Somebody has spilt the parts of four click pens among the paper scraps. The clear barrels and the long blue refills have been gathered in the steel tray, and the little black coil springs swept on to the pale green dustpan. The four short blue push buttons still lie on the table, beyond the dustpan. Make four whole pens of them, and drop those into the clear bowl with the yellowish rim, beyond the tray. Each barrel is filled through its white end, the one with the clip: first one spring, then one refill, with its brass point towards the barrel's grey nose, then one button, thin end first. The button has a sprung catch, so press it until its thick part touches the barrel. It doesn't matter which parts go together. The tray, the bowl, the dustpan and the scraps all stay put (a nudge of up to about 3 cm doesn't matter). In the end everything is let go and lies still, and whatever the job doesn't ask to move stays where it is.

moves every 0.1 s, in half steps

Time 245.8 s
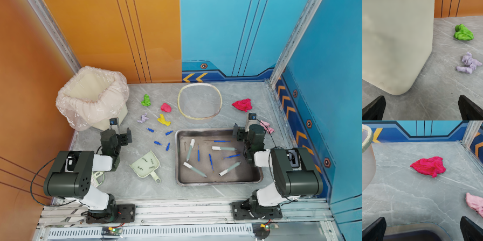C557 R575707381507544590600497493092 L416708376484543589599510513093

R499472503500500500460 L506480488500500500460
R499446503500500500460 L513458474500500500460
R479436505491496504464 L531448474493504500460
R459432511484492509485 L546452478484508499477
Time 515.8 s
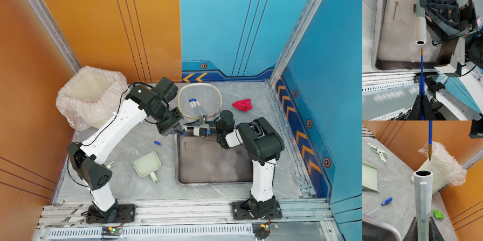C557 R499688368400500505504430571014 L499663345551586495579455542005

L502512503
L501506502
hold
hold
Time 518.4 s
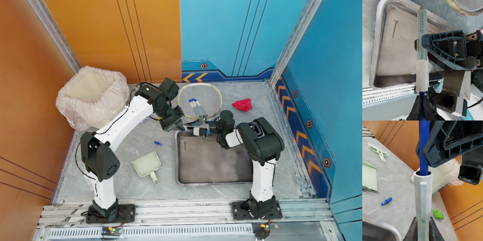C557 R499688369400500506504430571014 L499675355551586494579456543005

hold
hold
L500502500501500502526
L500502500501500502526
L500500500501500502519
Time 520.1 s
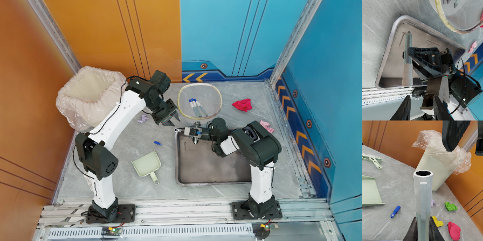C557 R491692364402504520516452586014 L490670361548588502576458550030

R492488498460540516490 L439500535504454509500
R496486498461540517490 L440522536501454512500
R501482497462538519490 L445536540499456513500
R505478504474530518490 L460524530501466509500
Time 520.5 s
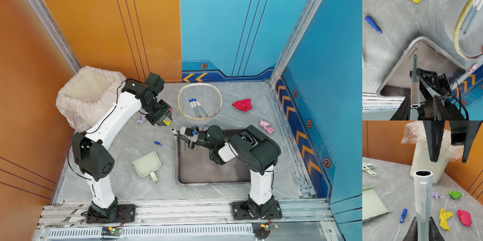C557 R488693362406506533531472591014 L482677365539592507567466566030

R509478503476530519490 L464528525498470508500
R513478501476530521490 L464540522497470509500
R510478493479526519490 L465542519494472509500
R510474493481526522490 L463552516491472511500
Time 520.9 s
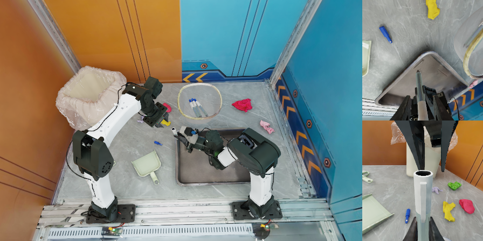C557 R488694361410507543542486590014 L477684368533594508561472574030

R514470495480528524490 L463560516489472512500
R515472494481526522490 L465568512487474514500
R519470492483526524490 L462578504484476516500
R520470494482528527490 L460578501482476517500
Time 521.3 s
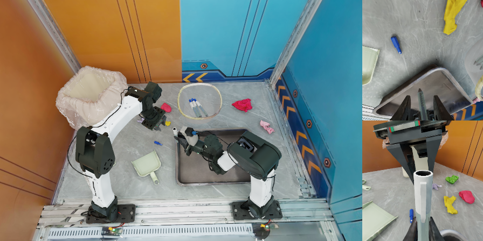C557 R489695359415508552552499586014 L472694368526597504555482582030

R522472492484528526490 L461572500484476516500
R522470492483528529490 L461572496484476516500
R525466495485526527490 L462568490484478516500
R525466495488524528490 L465562488485480513500
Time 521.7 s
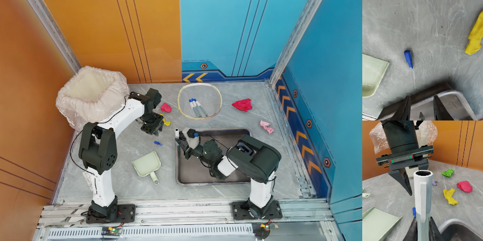C557 R490695356420509559560512579014 L467706367518598498549492587030

R524466496491522526490 L469550490488484511500
R522468497494520523490 L475544493490486510500
R521468495496518522490 L481536494493488507500
R521466495496516522490 L484532494495490506500
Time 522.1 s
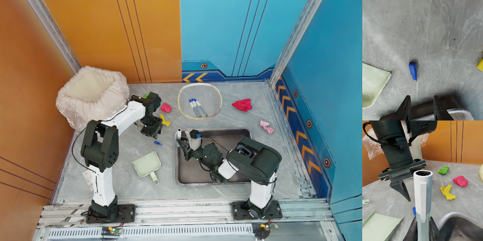C557 R492696355424509565565520573014 L465712367516599496545496589030

R519466496498514521490 L484528491493492505500
R518466498499512520490 L484526491493492505500
R517468496500512517490 L485524493493492505500
R517470493500512517490 L484526491492492506500
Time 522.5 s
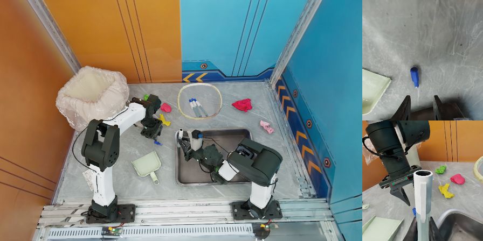C557 R493695355427508568568526569014 L464715366515599495545498590030

R517470493500510517490 L484524491492492506500
R517472496501508516490 L486520490495492506500
R513472498503508515490 L486514490495492506500
R511470498505506514490 L487508492495494503500
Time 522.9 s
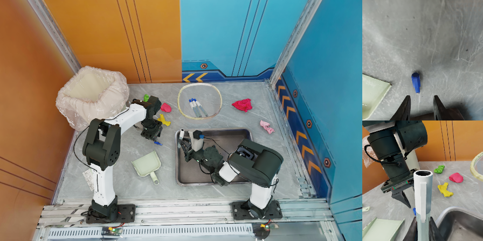C557 R494695354429508570569529567014 L464717366514599495544499590030

R511470498506504513490 L490504492495494503500
R509472496507504510490 L490504492495494503500
R508474497507504510490 L489504491495494503500
R504478499506502508490 L489504491495496503500
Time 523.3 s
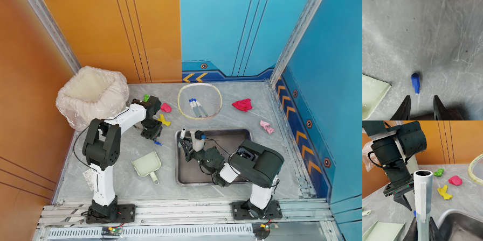C557 R495692354430504571569530566014 L463718366514599495543499590030

R502488499 L492504491495496503500
R500496500 L494502492
L497500492
R500506500 L499500496
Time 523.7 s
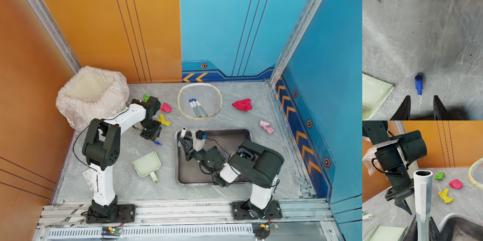C557 R495691354430501571568530567014 L462718365513599493541501591030

R500506500
R500506500
R500506500
R500506500
R500504500
R500506500
R500506500
R500504500
R500504500
R500504500
R499504498
R497504499
R497504499
R498504501
R498504501
R497504499 L496508501502500499495
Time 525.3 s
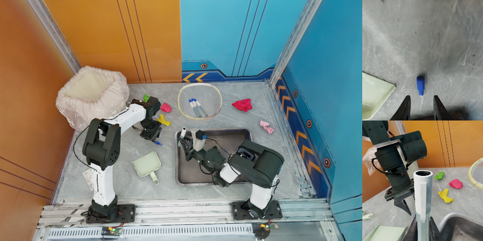C557 R495691354430501571568530567014 L462718365512599493541502591029

R497504499 L493518500502496499495
L492518498
L492524498
L493524500
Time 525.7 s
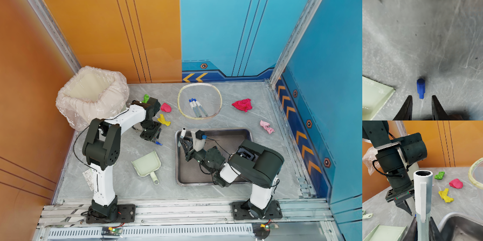C557 R495691354430502571568530567014 L462720365512599493541501591026

L494526499
L493528497
L493528497
L494528499
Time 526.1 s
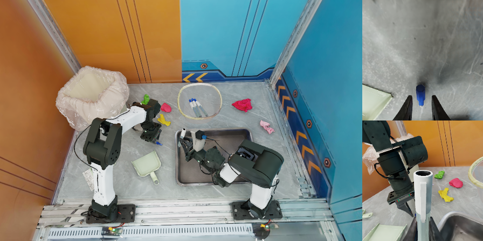C557 R495691354430502571568530567014 L462722365513599493541501591026

L494524499
L494518499
L494512499
L493510497
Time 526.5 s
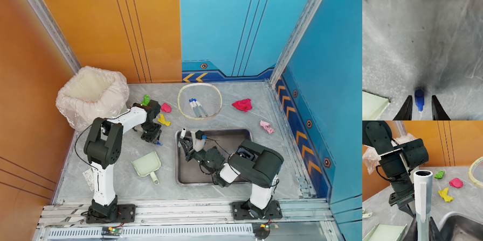C557 R495691354430502571568530567014 L462724365513599494541501591026

L493510497
L495508496
L497504499
hold
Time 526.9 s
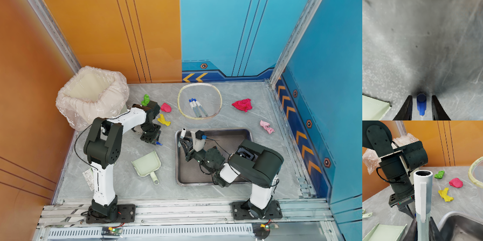C557 R495691354430502571568530567014 L461725365513599494540501592026

hold
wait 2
L505500497
L511500495
L516500491
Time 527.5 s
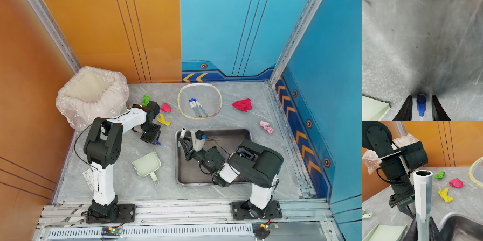C557 R495691354430502571568530567014 L461725365513599494539501592025

L520498491
L517498493
L515498494
L512498496
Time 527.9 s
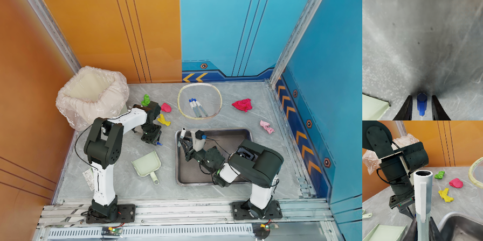C557 R495691354430502571568530567014 L462725365513599494538501593025

L509498496
L511498495
L511498495
L509496496
L506496498
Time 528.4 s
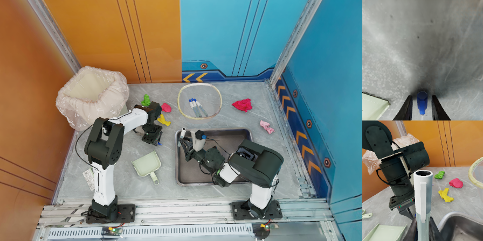C557 R495691354430502571568530567014 L463725364512599493539501592025

L503496501
hold
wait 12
L500498500500500500475
L500498500500500500475
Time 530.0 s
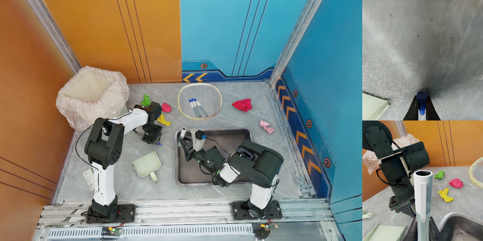C557 R495691354430502571568530567014 L463725364512599493539501592010

L500498500500500500491
L501498502500500500491
L501498502500500500491
hold
hold
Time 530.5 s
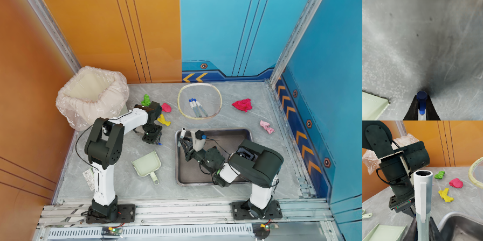C557 R495691354430502571568530567014 L463725364512599493539501592011

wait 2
L500500500500500500516
L500500500500500500516
L498500501500500500513
hold
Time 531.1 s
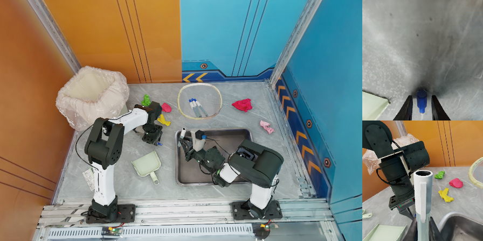C557 R495691354430502571568530567014 L463725364512599493539501592025

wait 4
L494500502
L491502504
L486502505
L485502506
L485502506
L487502506
L491502504
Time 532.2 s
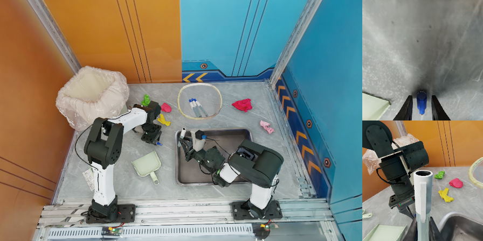C557 R495691354430502571568530567014 L462725364513599493539501592025

L492502503
L492502503
L492502503
L494502502
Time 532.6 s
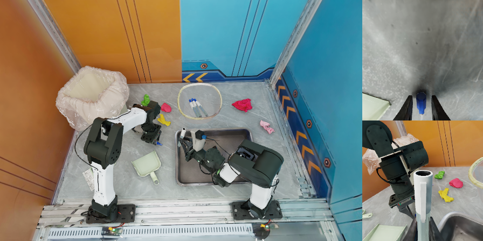C557 R495691354430502571568530567014 L462725365513599493539501592025

L496502501
hold
hold
hold
